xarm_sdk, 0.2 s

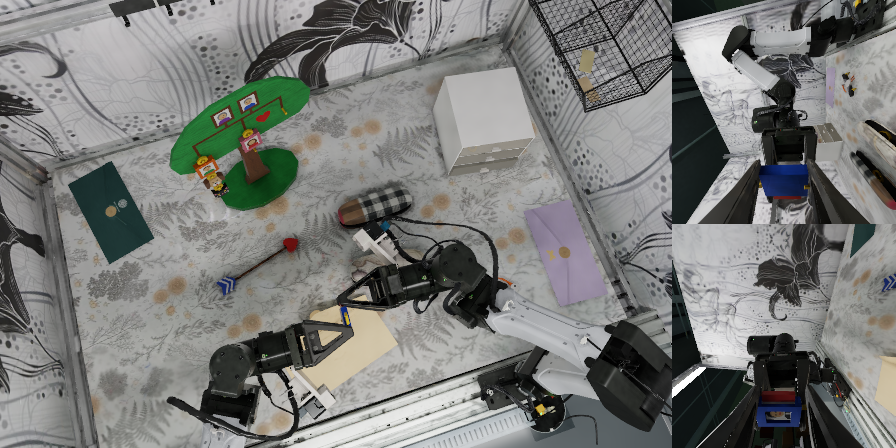R 230 14 257, 6 100 1, 7 1 -100, 48. L 180 35 257, -5 -100 1, 16 -2 -99, 46. Camera 116 69 1112, 27 -9 -96, -31 -95 0
right.set_servo_cartesian([229.6, 13.8, 256.7, -89.3, -3.9, -3.5])
right.set_gripper_position(445)
left.set_servo_cartesian([180.1, 35.4, 257.0, -89.3, 9.2, 177.3])
left.set_gripper_position(424)

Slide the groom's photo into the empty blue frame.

right.set_servo_cartesian([244.1, 11.9, 260.5, -88.4, -4.1, -8.2])
right.set_gripper_position(446)
left.set_servo_cartesian([180.3, 35.0, 256.5, -89.5, 8.8, 177.7])
left.set_gripper_position(6)
